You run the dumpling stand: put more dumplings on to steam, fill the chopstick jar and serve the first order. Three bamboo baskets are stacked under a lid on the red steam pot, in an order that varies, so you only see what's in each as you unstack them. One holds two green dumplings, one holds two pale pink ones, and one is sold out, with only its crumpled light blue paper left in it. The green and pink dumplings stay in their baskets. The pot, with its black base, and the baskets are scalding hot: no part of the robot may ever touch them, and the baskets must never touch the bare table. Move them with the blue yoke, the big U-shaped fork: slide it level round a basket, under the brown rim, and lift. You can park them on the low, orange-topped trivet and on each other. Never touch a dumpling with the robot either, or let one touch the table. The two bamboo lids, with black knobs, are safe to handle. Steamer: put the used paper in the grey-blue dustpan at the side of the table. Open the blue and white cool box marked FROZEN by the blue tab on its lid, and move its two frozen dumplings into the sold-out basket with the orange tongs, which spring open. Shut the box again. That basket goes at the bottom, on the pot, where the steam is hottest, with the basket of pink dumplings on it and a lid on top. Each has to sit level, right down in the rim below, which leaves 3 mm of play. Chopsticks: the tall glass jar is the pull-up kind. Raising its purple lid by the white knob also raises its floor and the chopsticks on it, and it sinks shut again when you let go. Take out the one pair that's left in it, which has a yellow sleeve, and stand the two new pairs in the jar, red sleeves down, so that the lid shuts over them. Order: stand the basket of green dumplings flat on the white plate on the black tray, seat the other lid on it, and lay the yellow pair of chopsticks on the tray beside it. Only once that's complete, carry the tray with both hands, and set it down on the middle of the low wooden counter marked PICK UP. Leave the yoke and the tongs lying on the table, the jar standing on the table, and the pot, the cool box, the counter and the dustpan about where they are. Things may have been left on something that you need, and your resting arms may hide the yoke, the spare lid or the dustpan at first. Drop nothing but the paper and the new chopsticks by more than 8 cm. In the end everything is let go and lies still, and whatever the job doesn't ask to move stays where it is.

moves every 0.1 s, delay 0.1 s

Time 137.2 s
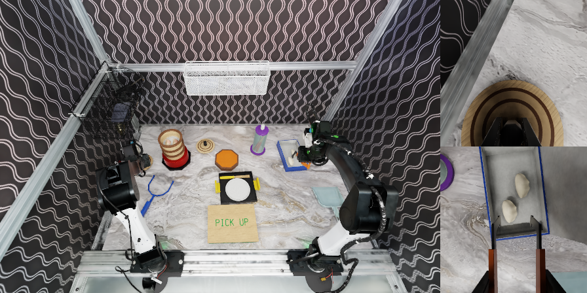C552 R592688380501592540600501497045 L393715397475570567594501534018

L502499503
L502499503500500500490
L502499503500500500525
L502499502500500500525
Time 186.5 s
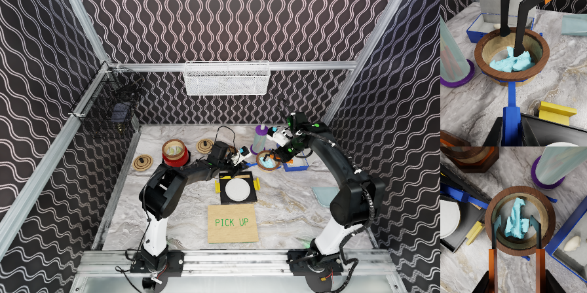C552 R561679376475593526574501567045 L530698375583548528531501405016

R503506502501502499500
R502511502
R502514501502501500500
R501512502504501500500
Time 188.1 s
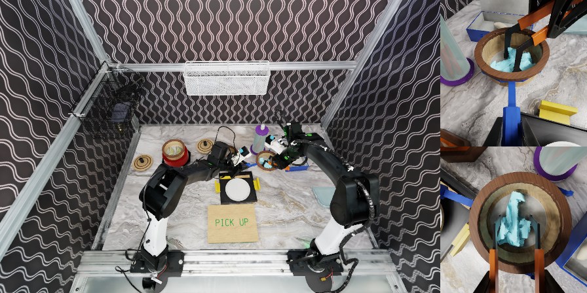C552 R561693376476594526575501566042 L530698376583548528532501405016

R501496500 L500498500
R501496500 L500498500
R501496500 L500498500
R501496500 L501498500
R501496500 L501498500
R501496500 L501498500
R501497499 L500498500
R501497499 L500498500
R501497499500500500493 L501498500
R500497499500500500493 L501498499
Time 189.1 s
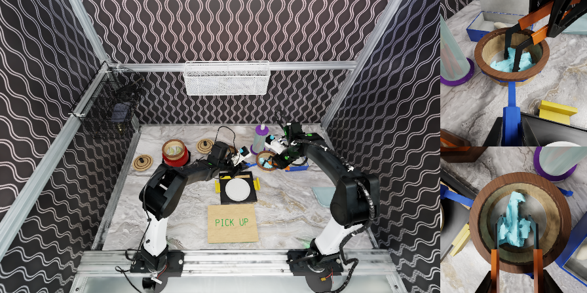C552 R561693376476593526575501566040 L530698376583548528532501405016

L501498499
hold
hold
hold
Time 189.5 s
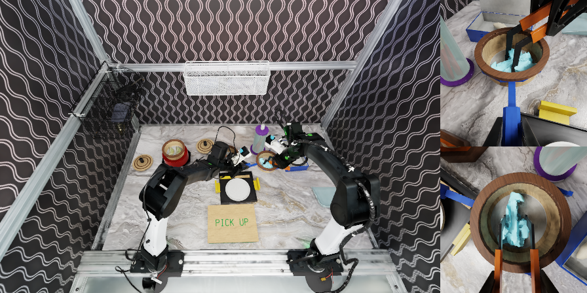C552 R561692376476594526575501566036 L530698375583548528531501405016

R500499501500500500495
R500499501500500500495
hold
R500499501501500500506
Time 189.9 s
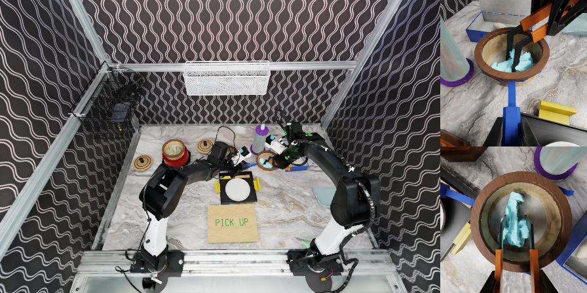C552 R561692376476594526575501566035 L530698375583548528531501405016

hold
R500500502501500500504
hold
hold
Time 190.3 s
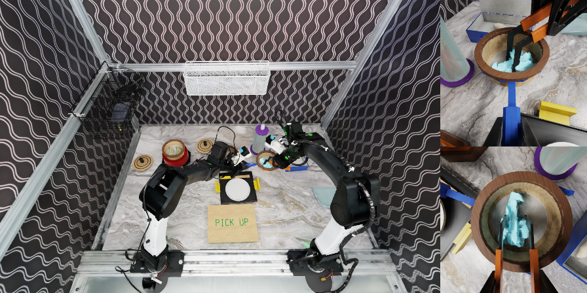C552 R561692376476594526575501566035 L530698375583548528531501405016

hold
hold
R500500501501500500490
hold
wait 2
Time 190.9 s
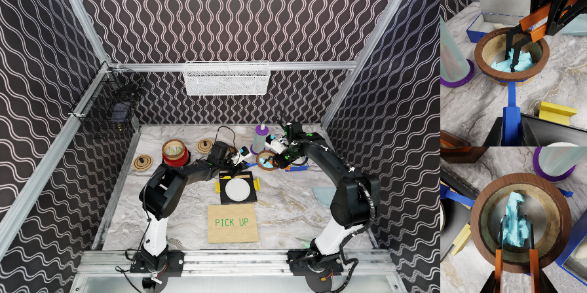C552 R561692376476593527575501566034 L530698376583548528531501405016

hold
hold
R500502499
R500502499
R500502499
R500502499
R500502499
R500502499
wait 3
R500490498499500500490
R501479496498500499490
R501467496
R501459498498500499490
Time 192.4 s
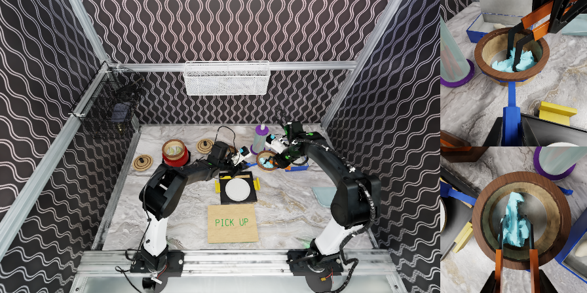C552 R561690376476594526575501566034 L530698376583548528531501405016

R505454495498502500490
R509453491497503500490
R520465481496507500490
R529477473495511499490
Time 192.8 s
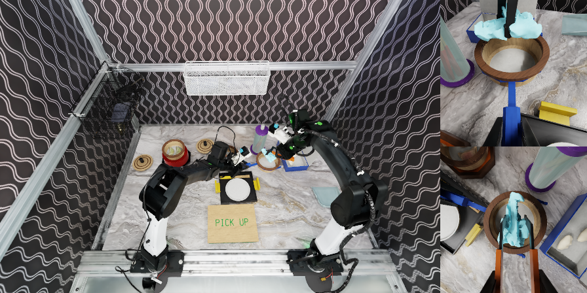C552 R562674377476592530576498565034 L530698376583548528531501405016

R536485468494514499490
R537490465495515500490
R536495465496516500490
R536501465496516500490
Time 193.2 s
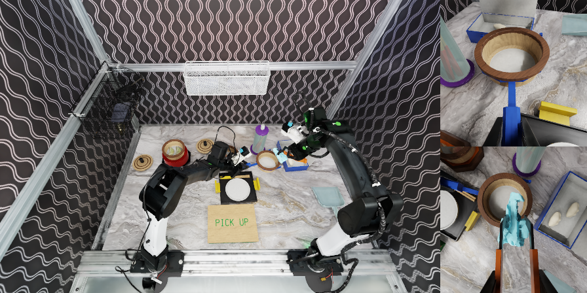C552 R572667369480593532583499555034 L530698376583548528531501405016

R535505467496517500490
R534509469497517501490
R533512470498517501490
R532515472499517500490
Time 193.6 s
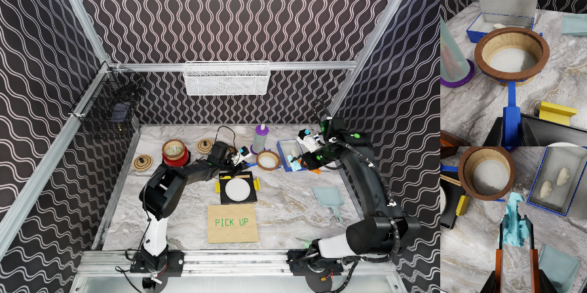C552 R584669358485594532592500540034 L530698376583548528531501405016

R532516476500516500490
R532517479501516500490
R533519482501516500490
R533520483501515500490
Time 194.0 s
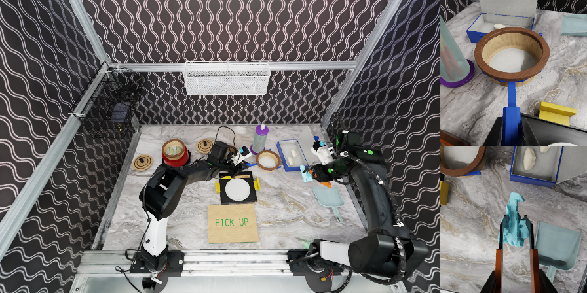C552 R595674348491594533597501524034 L530698376583548528531501405016

R533521484501515500490
R534521486501514500490
R535520487502513500490
R535518489502511500490
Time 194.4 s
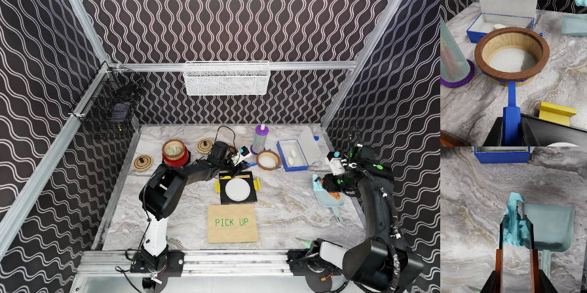C552 R606682341498594533600501505034 L530698376583548528531501405016

R523512495502506500490
R519509498502504500490
R518508499503503500490
R520509497502505501490
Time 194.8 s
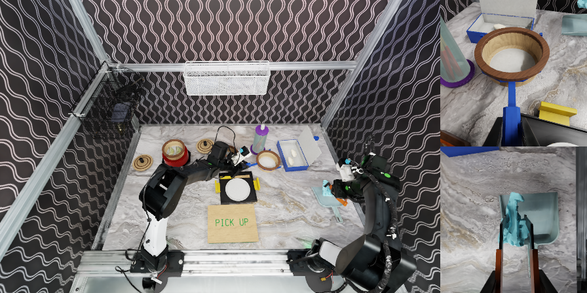C552 R615686337503594534600499494034 L530698376583548528531501405016

R518508497502504501490
R514506500502502501490
R508505502
R505508503
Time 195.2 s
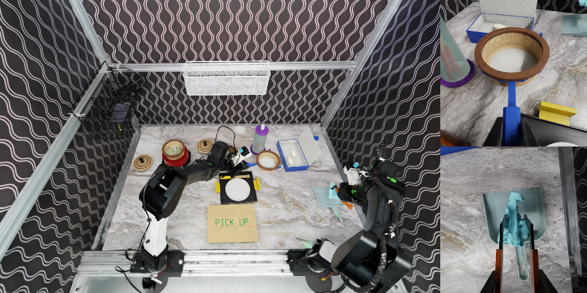C552 R621688335506594534599498487034 L530698376583548528531501405016

R502510504500499503490
R502512503
R503512503500500503490
R504512502
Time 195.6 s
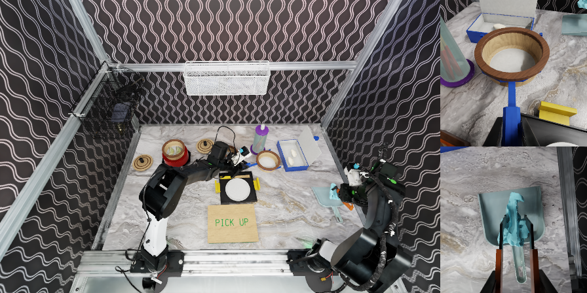C552 R622690335506594534599498487034 L530698376583548528531501405016

R503511503
R502508503
R501506504
R500504504
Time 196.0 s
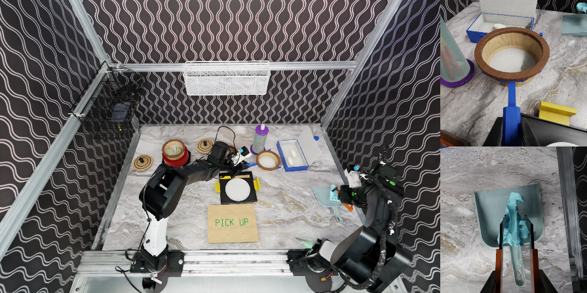C552 R623692334506594534599498486034 L530698375583548528531501405016

R499504503
R499504503
R499504502
R499504502
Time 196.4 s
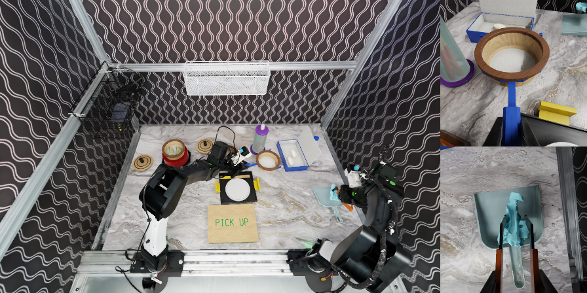C552 R623693335506594535599499486034 L530698375583548528531501405016

R499502501
R499500501
hold
hold
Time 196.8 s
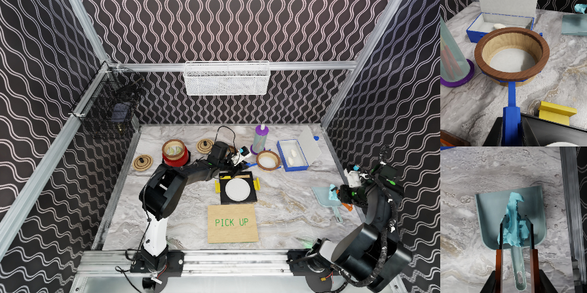C552 R623693335504594535599501487034 L530698375583548528531501405016

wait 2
R500509501500501499490
R499516502
R499520503
R500517503
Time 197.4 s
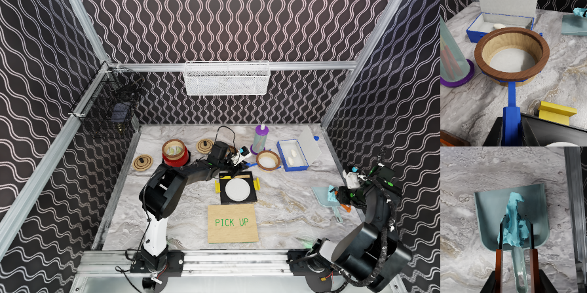C552 R622697335503594534599501487034 L530698375583548528531501405016

R502512505
R501510504
R501509504
R501509503
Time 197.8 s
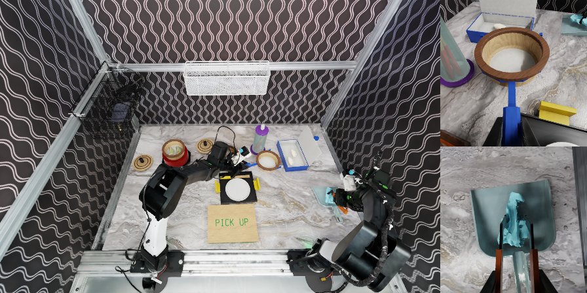C552 R622701335504594535599501487034 L530698375583548528531501405016

R501507502
R501502501
R500497500
R500497500500501500514
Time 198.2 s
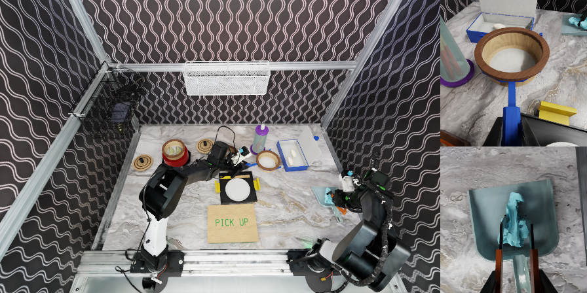C552 R622703335504594535599501487034 L530698375583548528531501405016

R500497500500501500510
R500497500500501500506
R499497501
R499497501
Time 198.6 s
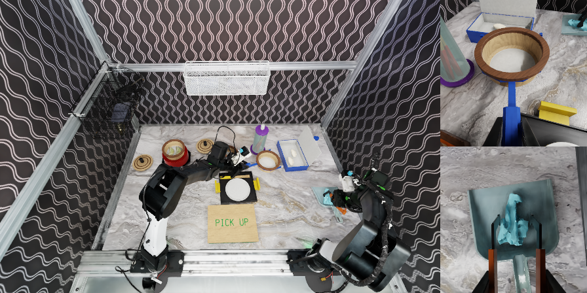C552 R622703335504594535599501487045 L530698375583548528531501405016

R500497500
R500497500
R500497501
R501497501
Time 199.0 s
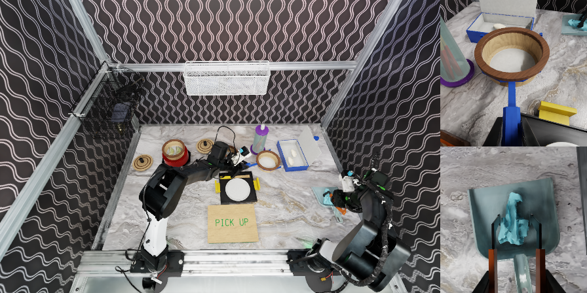C552 R622703335503594535599502486045 L530698375583548528531501405016

R501497501
R501497501
hold
hold
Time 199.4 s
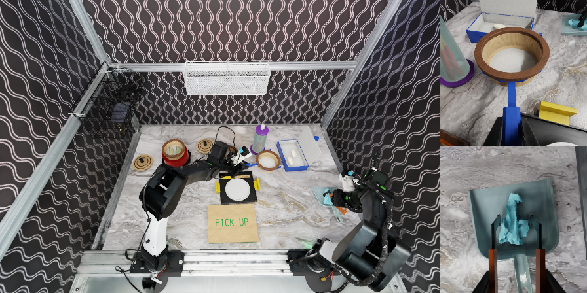C552 R622702335503594535599502486045 L530698375583548528531501405016

hold
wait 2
R500489499
R499477498
R495466506
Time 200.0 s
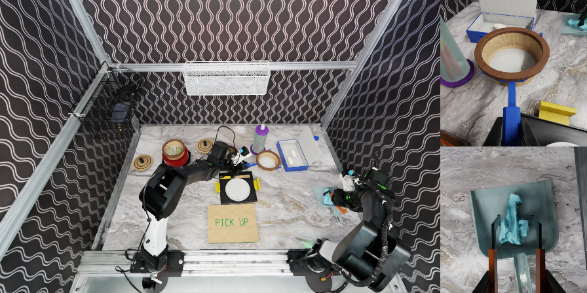C552 R622701336504593535599501486045 L530698375583548528531501405016

R490463513
R480475520498497501500
R475488523496496502500
R473500524495495503500
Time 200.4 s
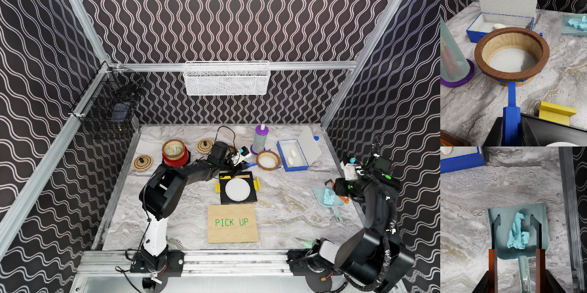C552 R618687342505592540600499491045 L530698375583548528531501405016

R475502525495494502500
R476498528497493501500
R477495530498492500500
R478496533499491500500
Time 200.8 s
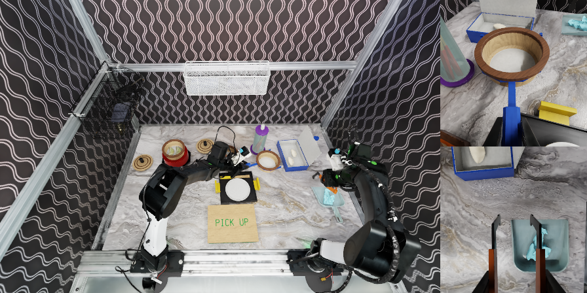C552 R608686351499593537600501502045 L530698375583548528531501405016

R480498534498491500500
R482500534498492500500
R484501537498494500500
R486501539499497500500
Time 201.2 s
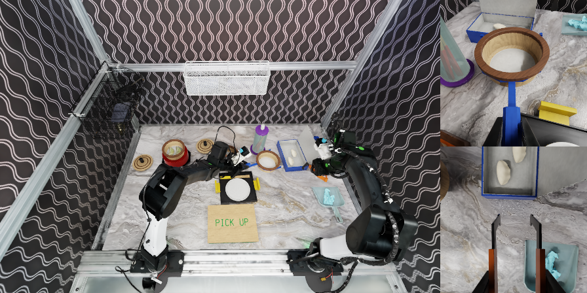C552 R600684363494593536599501514045 L530698375583548528531501405016

R487502539499498500500
R493504526
R495505522
R497506521
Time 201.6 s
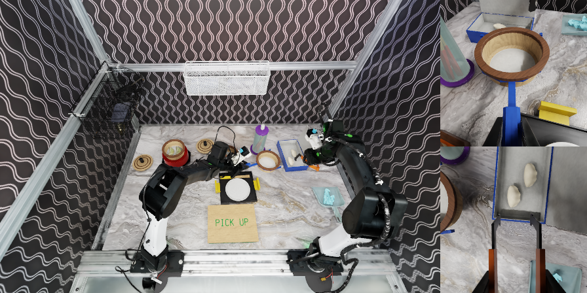C552 R595683374492593536598502518045 L530698375583548528531501405016

R496505524
R496506522
R498507517
R500506512
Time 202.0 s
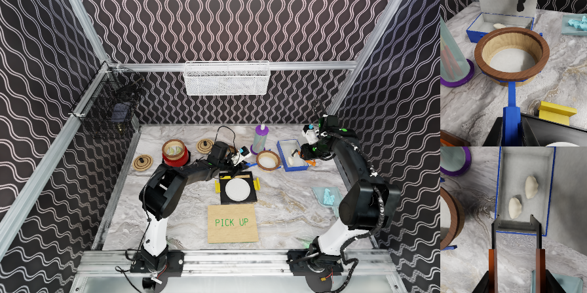C552 R593683380492593536598501517044 L530698375583548528531501405016

R501509508
R501512506
R501514506
R501515508
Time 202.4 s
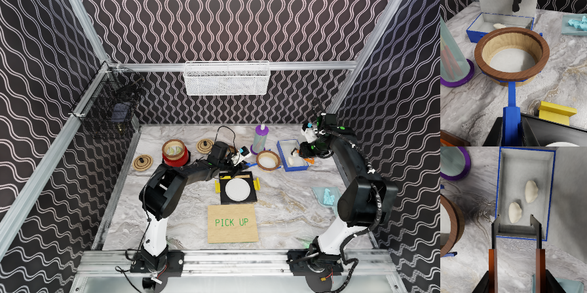C552 R592683382492593536599502517044 L530698375583548528531501405016

R501516509
R501515508
R501513507
R501512505
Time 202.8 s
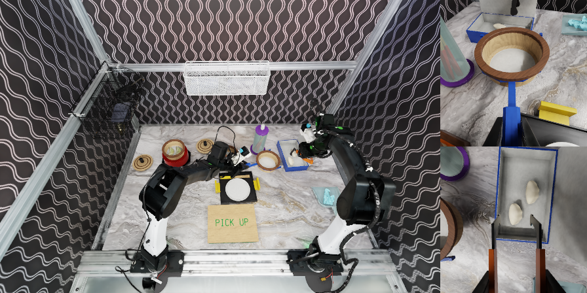C552 R592685383492593535599502517044 L530698375583548528531501405016

R502512504
R502512504
R502512503
R502511502
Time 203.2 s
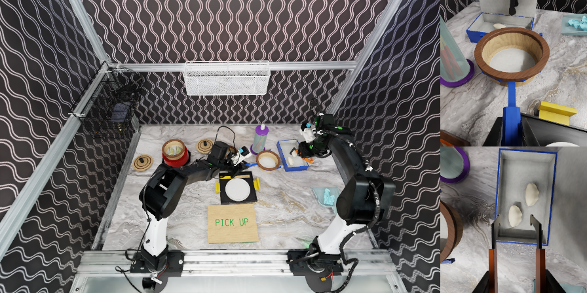C552 R592685384493593536599501517044 L530698375583548528531501405016

R501508500
R501504500
hold
hold
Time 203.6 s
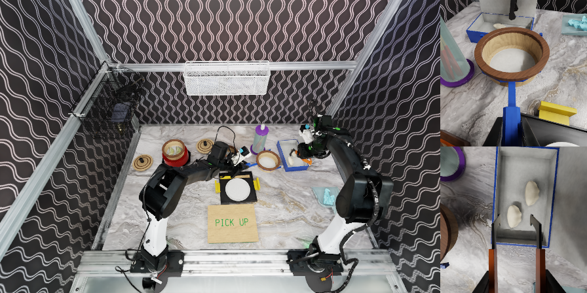C552 R592688384493593535599501516044 L530698375583548528531501405016

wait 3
R500504500
R499508500
R499511501499500500500
R499512502
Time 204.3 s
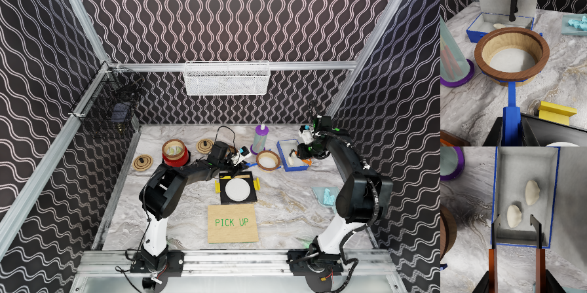C552 R592689384493594534599501516044 L530698375583548528531501405016

R499511503499500499500
R498511503
R498507503
R498503502
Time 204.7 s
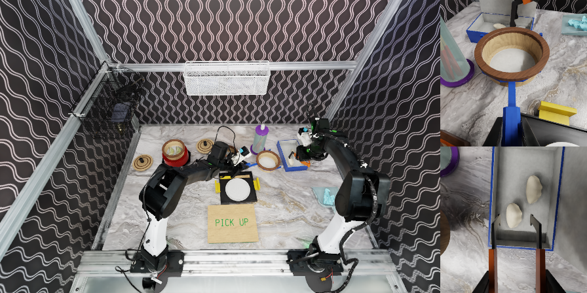C552 R592693384494594533599501516044 L530698375583548528531501405016

R499500502
hold
hold
hold
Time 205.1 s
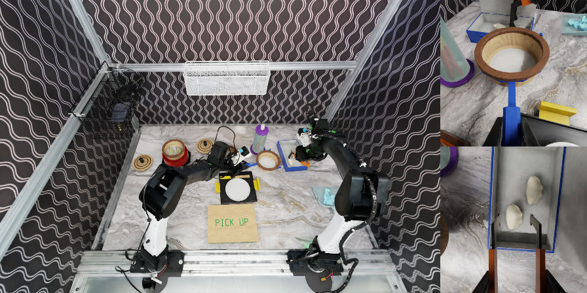C552 R592694385494594533599501516044 L530698375583548528531501405016

R499506501
R499513502
R499513501
R500513502
R500510503
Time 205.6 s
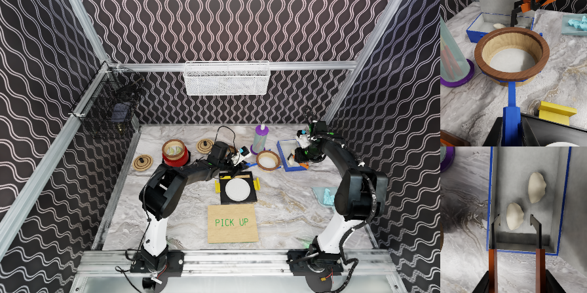C552 R592697384494594532599501516044 L530698375583548528531501405016

R500509503
R500509502
R500509502
R500508502
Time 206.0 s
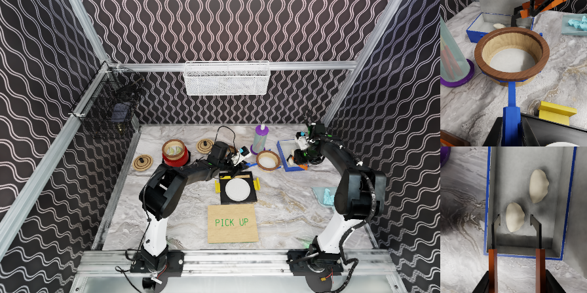C552 R592700385494594533599501516044 L530698375583548528531501405016

R500508502
R500505501
R500502500
R500500500500500500495
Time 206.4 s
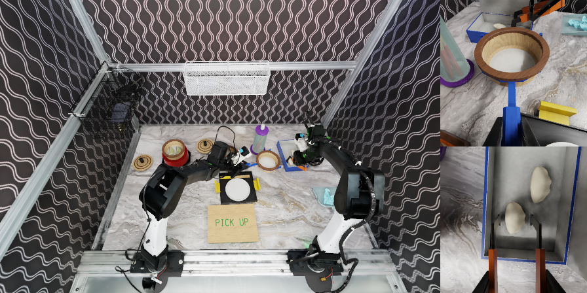C552 R592703385494594533599501516044 L530698375583548528531501405016

R500500500500500500495
hold
hold
hold
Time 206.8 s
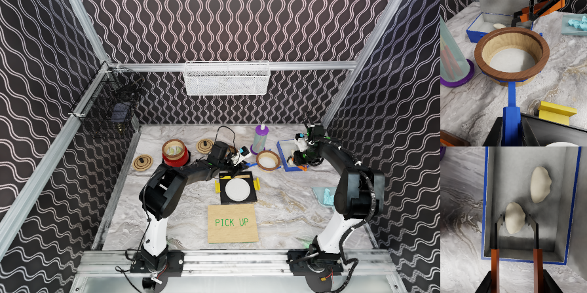C552 R592703385494594533599501516041 L530698375583548528531501405016

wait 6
R500500500500500500493
R500500500500500500493
hold
hold
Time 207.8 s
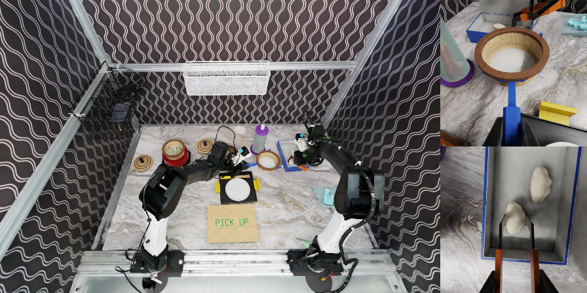C552 R592703385494594533599501516035 L530698375583548528531501405016

hold
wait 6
R500500500500500500493
R500500500500500500493
R500500500500500500494
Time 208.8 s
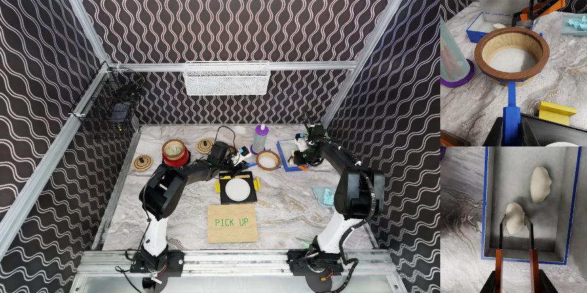C552 R592703385494594533599501516034 L530698375583548528531501405016

R500500500500500500504
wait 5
R500484499
R500469498501500500500
R500454498
R500442500503500500500
R496435494
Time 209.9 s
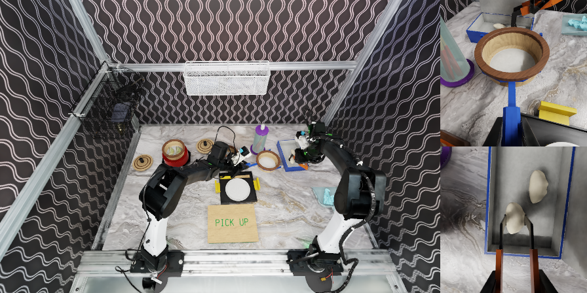C552 R592697385494594532599501516034 L530698375583548528531501405016

R492434486
R480437479
R471441475499499501500
R464455475498496501500
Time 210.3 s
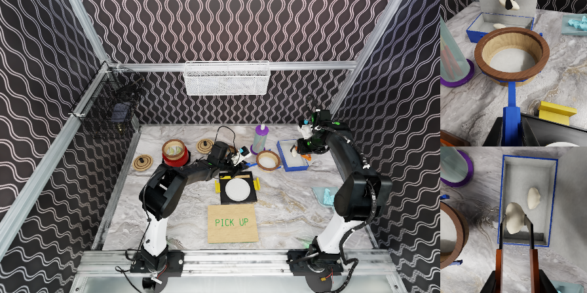C552 R588680385494593535599500517034 L530698375583548528531501405016

R461467475498494500500
R468477478498494500500
R468482480499494500500
R467482484502494500500
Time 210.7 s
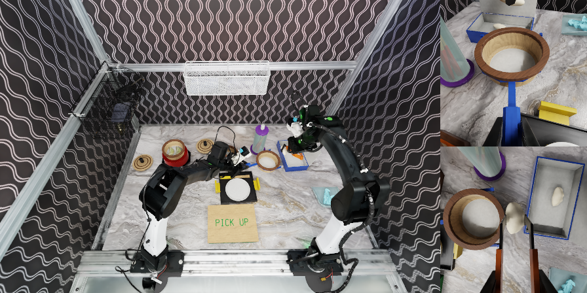C552 R575674380491595531597501525034 L530698375583548528531501405016

R469483487503495500500
R469485487503497501500
R475487488503500501500
R480489489503502500500
